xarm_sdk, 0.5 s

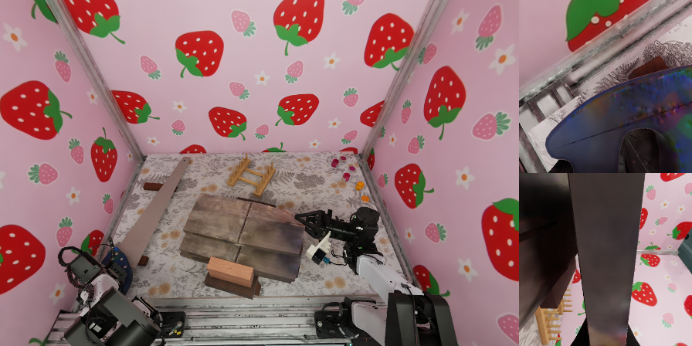R 244 -152 234, 28 96 1, -2 0 100, 20. L 133 492 24, 31 45 -84, 81 -58 -1, 39. Camera -122 -29 871, 66 0 -75, 0 -100 0
right.set_servo_cartesian([243.6, -151.5, 233.6, 89.6, 1.1, 163.5])
right.set_gripper_position(174)
left.set_servo_cartesian([132.6, 492.4, 24.4, -179.3, -33.3, 53.8])
left.set_gripper_position(339)

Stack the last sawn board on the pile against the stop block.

right.set_servo_cartesian([241.6, -154.2, 199.8, 90.4, -0.8, 165.5])
right.set_gripper_position(0)
left.set_servo_cartesian([119.0, 476.3, 81.3, -178.1, -31.6, 53.3])
left.set_gripper_position(344)
